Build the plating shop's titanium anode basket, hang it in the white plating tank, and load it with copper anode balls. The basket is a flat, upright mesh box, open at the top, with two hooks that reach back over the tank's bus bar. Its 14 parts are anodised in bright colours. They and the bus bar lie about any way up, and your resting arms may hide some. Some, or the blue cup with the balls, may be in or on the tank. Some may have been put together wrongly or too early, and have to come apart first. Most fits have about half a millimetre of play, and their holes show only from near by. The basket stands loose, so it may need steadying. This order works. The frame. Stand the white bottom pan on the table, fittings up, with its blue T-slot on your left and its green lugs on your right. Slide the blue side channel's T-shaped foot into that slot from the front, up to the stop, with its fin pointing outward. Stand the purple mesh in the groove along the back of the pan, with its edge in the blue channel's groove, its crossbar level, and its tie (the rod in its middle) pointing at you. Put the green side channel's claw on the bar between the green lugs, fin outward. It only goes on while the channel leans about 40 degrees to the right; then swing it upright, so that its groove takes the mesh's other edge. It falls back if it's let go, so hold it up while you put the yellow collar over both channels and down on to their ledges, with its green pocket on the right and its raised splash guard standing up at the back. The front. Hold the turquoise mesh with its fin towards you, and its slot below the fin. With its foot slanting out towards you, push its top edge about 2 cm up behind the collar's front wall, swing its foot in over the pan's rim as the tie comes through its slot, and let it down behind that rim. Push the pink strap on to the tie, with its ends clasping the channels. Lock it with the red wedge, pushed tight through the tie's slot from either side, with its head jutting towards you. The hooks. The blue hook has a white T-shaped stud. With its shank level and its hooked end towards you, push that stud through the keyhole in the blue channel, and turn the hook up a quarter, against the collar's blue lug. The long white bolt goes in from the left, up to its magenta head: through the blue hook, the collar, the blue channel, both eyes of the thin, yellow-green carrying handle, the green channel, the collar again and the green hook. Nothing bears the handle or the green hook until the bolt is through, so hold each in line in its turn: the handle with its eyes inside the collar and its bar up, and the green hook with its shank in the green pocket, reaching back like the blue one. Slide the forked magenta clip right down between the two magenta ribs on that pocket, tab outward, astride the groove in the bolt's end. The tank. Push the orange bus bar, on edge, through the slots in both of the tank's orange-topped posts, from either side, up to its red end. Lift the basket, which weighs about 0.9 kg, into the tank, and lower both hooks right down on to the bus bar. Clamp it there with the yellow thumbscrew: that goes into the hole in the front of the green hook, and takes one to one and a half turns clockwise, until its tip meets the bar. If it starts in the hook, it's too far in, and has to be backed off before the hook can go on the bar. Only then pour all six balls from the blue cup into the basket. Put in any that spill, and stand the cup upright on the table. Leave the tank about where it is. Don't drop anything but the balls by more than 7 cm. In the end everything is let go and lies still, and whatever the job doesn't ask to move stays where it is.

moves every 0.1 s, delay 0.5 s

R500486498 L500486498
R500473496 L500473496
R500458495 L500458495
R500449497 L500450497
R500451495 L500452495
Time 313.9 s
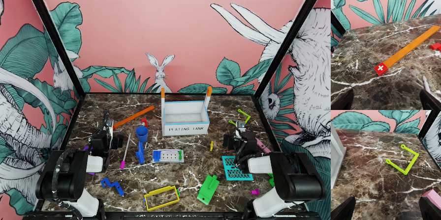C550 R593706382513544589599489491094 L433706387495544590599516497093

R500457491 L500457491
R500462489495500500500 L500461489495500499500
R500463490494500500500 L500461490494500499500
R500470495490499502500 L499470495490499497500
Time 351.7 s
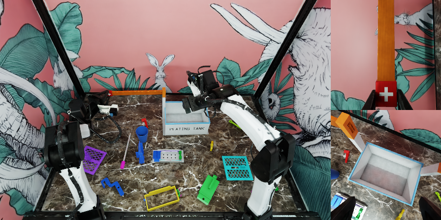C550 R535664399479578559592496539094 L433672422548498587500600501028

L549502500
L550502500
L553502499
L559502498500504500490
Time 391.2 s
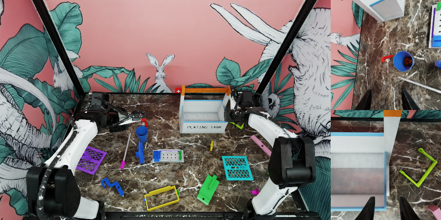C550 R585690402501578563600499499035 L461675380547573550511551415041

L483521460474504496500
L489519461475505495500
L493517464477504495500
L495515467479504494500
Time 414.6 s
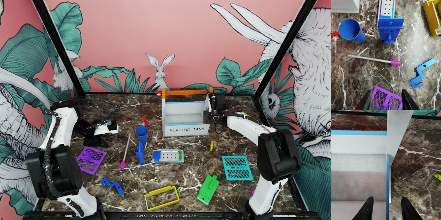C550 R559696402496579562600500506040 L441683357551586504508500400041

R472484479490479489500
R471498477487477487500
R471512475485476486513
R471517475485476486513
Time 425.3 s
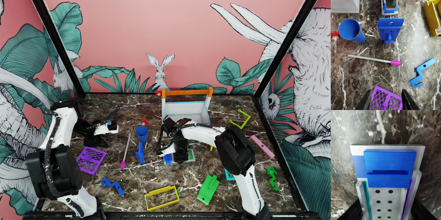C550 R519723361500600498489502599066 L441683357551586504508500400041

R499486502503500501490
R497490502
R497496501
R497500501
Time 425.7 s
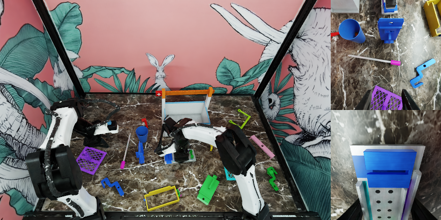C550 R520723362501600498489502599066 L441683357551586504508500400041

R497501502
R497501502
R498501503
R498501502
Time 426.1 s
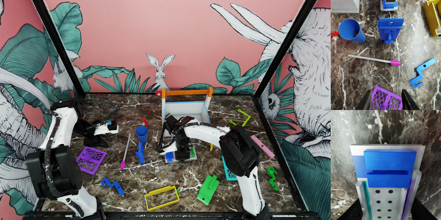C550 R521719362500600500489500599066 L441683357551586504508500400041

R498501502
R498500502
R498501502
hold
R500502500
R501503499
R501503499
R501503499
R501503499
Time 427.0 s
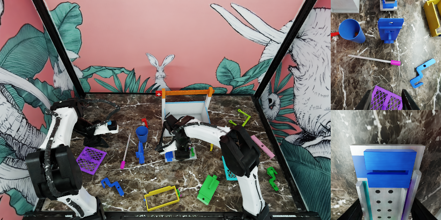C550 R520718362499600501489499599066 L441683357551586504508500400041

R501503499
R501506499
R501509499
R501511498
R500513498
R501515498
R501516497
R502515496
R502514496
R502512496
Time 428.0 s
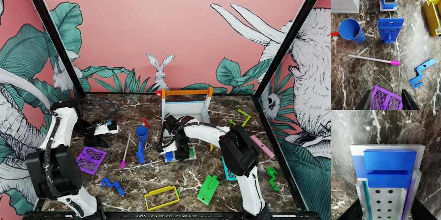C550 R520719363500600501489499599066 L441683357551586504508500400041

R502512496
R503513496
R503513496
R503512495
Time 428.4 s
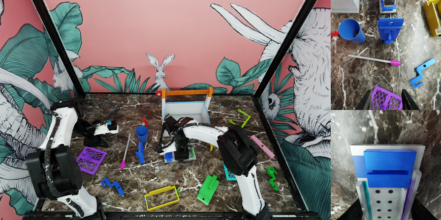C550 R520721363499600501489499599066 L441683357551586504508500400041

R503510495
R503510495
R503510495
R503510495
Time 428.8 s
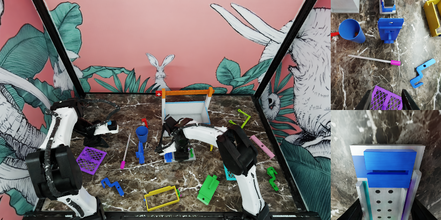C550 R520722363499600501489498599066 L441683357551586504508500400041

R503510496
R500500500500500500490
hold
R500499500
hold
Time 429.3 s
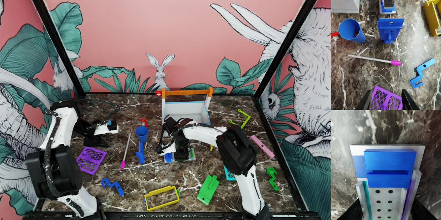C550 R520723363499600502489498599066 L441683357551586504508500400041

R500499500500500500523
R500499500500500500523
R500500500500500500517
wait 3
R500496500 L512509500
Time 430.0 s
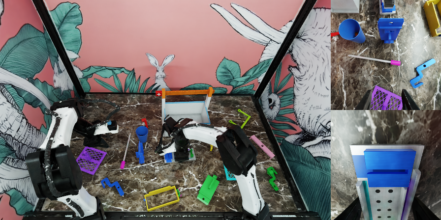C550 R520723363500600502489498599079 L441683357551586504508500400041

R500492500 L523519500
R500491500 L525520500
R500488500 L528520504
R500485500 L528519508505498501500
R501486499 L524516507505498500500
R503479500501502501500 L523516508504497500500
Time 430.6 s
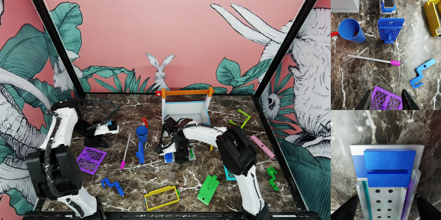C550 R520723363500600502489498599088 L442685357551586503508499400041

R506472500501504501500 L523517510505497500500
R516463503502511503500 L526518508504497500500
R524457505503517504500 L526516507504498500500
R524466505503516503500 L516509509505497500500
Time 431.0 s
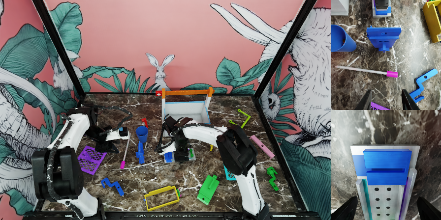C550 R519722364500600502489498599088 L452693354551586500505496400041

R529472501502518503500 L507503510505497500500
R533479498500520502500 L502500509505497500500
R538479497500523502500 L501498507504498501500
R540474501502526504500 L501498505503499501500
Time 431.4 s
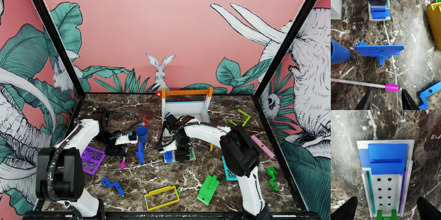C550 R521716364499600503494497600088 L460700354551586499505496400041

R540472502503527505500 L500498504503499501500
R538472501502527505500 L501498504503500501500
R525482499501518503500 L500498503503500500500
R523485498500517503500 L500499502
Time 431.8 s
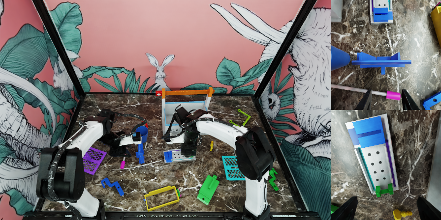C550 R530707366496600507513494599088 L463702355551586501507497400041

R522488496500516502500
R523487496500516503500
R518488497500512502500
R515489497500510502500
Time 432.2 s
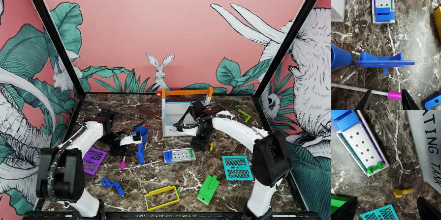C550 R542698368494599513539490592088 L463701356551586503508499400041

R512492496500509502500
R512491497500509502500
R512490498501508502500
R511491497501507502500
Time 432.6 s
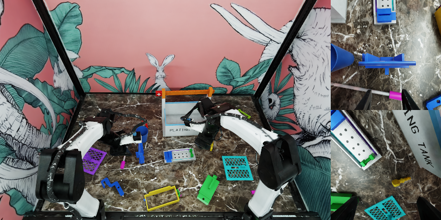C550 R549694369495599515553490584088 L463701356551586504508500400041

R509492498501506502500
R509492498501506502500
R509492497501506502500
R507494497500505502500
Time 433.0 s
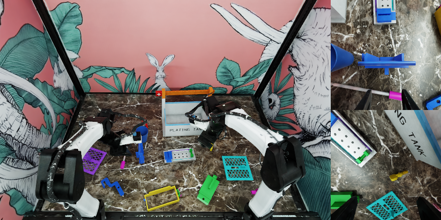C550 R553692369495599516560491580088 L463701356551586504508500400041

R504495497500503501500
R502497497
R501497497
R501497498
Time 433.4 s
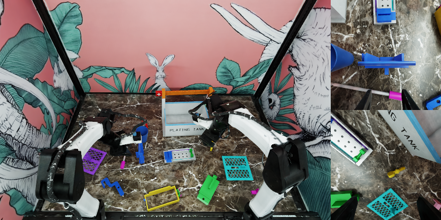C550 R555690369495598517564490576088 L463701356551586504508500400041

R501497498
R501497498
R501497498
hold
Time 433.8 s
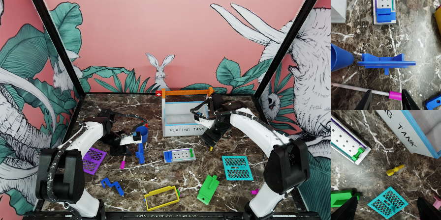C550 R556690369495598517566491574088 L463701356551586504508500400041

hold
R500502499
R500502499
hold
hold
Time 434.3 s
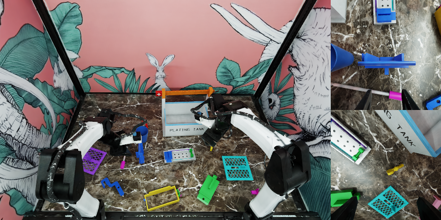C550 R557688369495598518567490574088 L463701356551586504508500400041

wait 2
L507510500
L512518501
L515522503
L514520506
L511518509
L508515508
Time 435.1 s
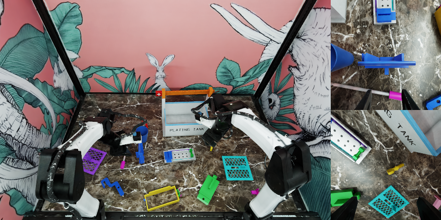C550 R557689368494598517567491574088 L463701356551586504508500400041

L507513507
L505510506
L505510506
L504511505
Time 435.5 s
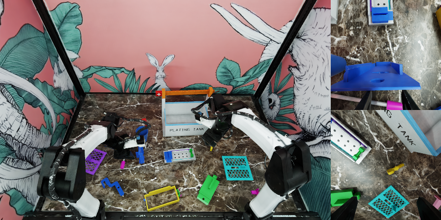C550 R557689368494598517567491574088 L467707355551586503507499400041

L505512504
L505513503
L504510504
L502508504
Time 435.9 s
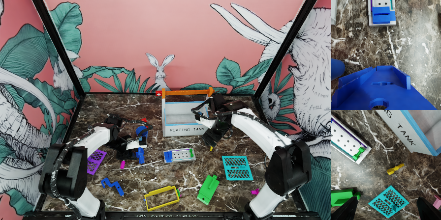C550 R557689368494598517567491574088 L469710356552585504507500400041

L501506504
L501505503
L500505502
L500505502
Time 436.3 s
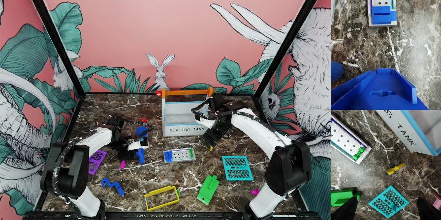C550 R557689368494598517567491574088 L470712356552585504507500400041

L500505502
L500503502
hold
hold
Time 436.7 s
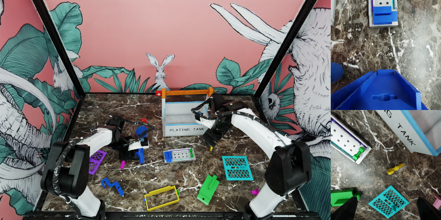C550 R557689368494598517567491574088 L470712356552585504508501400041

hold
hold
hold
hold
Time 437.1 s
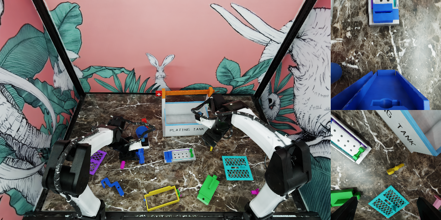C550 R557689368494598517567491574088 L470714357551586504508500400041

L500499501500500500460
L500499501500500500460
L500499501500500500483
L500500500500500500494
L500499500500500500494
L500499500500500500494
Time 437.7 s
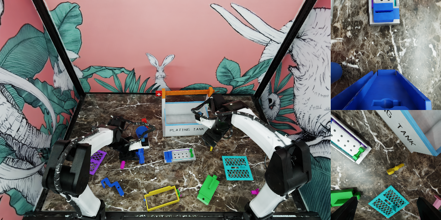C550 R557689368494598517567491574088 L470714357551586504508500400029

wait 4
R495507500501494505500 L500496500
R490514499502488509500 L500494500
R486518499503483513500 L500490500
R481513503506479516500 L500487502
R477507506508478519500 L501485503
R476506507509477520500 L501483503
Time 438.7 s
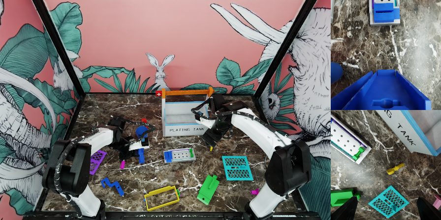C550 R557689368494598517567491574088 L470714357551586505508500400007

R475507506509476520500 L502480502
R475507505509476520500 L504477502
R476507505509477519500 L516472498503500499494
R477509504508478518500 L528470494503499499494
